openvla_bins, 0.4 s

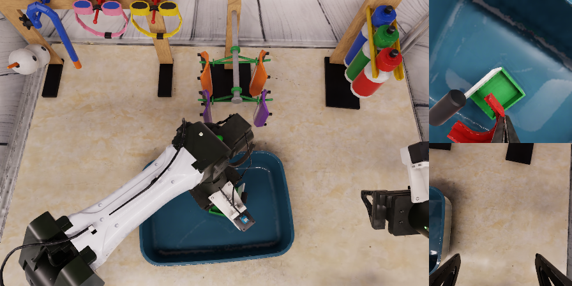R 327 96 535, -5 -20 98, 100 -7 3, 87. L 12 124 655, 18 53 83, -80 57 -19, 4. Camera 754, 0 -34 -94

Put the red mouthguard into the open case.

128 128 128 128 128 128 240 128 129 132 128 128 128 0
